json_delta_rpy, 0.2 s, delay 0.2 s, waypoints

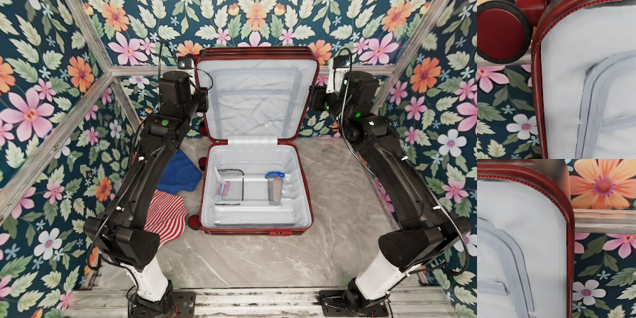R 526 -202 454, 98 5 -17, 5 -100 0, 56. L 530 196 447, 98 -5 -21, -5 -100 -1, 56. Camera -47 62 805, 63 0 -77, -1 -100 0

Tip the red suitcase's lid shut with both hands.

{"right": {"position": {"x": 0.7, "y": -2.5, "z": 4.6}, "rotation": {"roll": -0.1, "pitch": -0.5, "yaw": -0.6}, "grip": 0.58}, "left": {"position": {"x": 0.5, "y": -1.2, "z": 12.9}, "rotation": {"roll": -0.9, "pitch": -2.9, "yaw": -0.5}, "grip": 0.58}}
